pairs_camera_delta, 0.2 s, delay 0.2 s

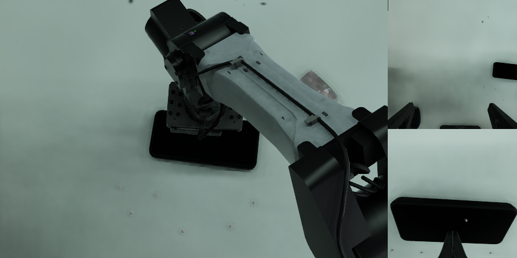R 16 -3 791, 0 34 94, 100 6 -2, 2. L -274 -61 532, 2 -13 99, 100 3 -1, 95. Camera 790, 0 -33 -94

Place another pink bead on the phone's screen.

R: position x=+1 y=-7 z=+14 rotation rx=-0.2 ry=-0.5 rz=-0.9 grip=-2 | L: position x=+0 y=+0 z=+0
